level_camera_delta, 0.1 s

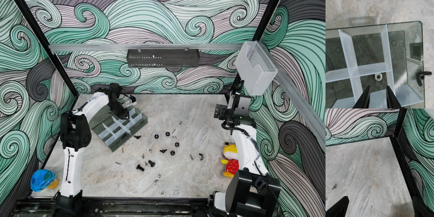R 320 621 506, 16 64 76, 98 0 -21, 92. L -229 787 598, 32 94 11, 64 -13 -75, 23. Camera 866, -1 76 64, 100 1 0

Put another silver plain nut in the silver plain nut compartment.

R500500500 L476458476499494502499
